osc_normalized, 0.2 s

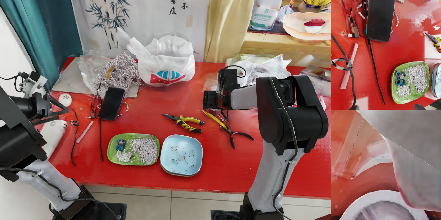R 455 -172 14, 64 1 -77, 0 -100 -1, 81. L 250 348 160, 41 -56 -72, 0 -79 62, 53. Camera -120 3 699, 60 4 -80, 6 -100 0

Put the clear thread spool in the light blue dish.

[-0.018, 0.007, 0.055, -0.002, -0.004, -0.004, 0.11, 0.000, 0.000, 0.000, 0.000, 0.000, 0.000, -0.16]
